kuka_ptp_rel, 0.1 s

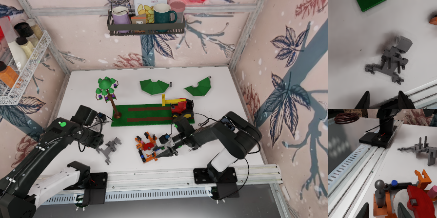R joints 38 88 18 20 -63 -46, 103 -30 75, -33 89 -32, 94 34 -1, 37. L joints -24 50 44 -69 1 2, 150 235 132, 23 -11 -97, -43 -90 0, 37. Camera -193 -48 893, 55 -3 -83, -4 -100 0

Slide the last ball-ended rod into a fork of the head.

R: PTP_REL {A1 -1.99, A2 -2.93, A3 1.13, A4 -6.86, A5 -0.98, A6 -2.97}
R: GRIP(37.0)
L: GRIP(37.2)
